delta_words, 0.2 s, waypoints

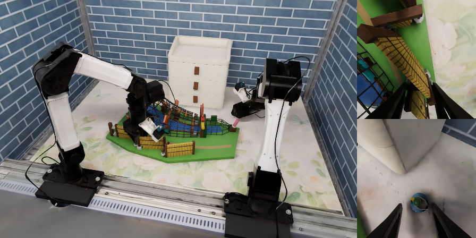R 280 677 926, -32 72 61, 88 -1 47, 56. L -146 643 711, -1 100 1, -60 0 -80, 52. Camera 704, 0 62 79, 100 0 0

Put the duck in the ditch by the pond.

R right 2 down 10 away 9 cw 1 open 1 L left 3 down 5 near 2 tipnear 1 tipleft 1 close 40
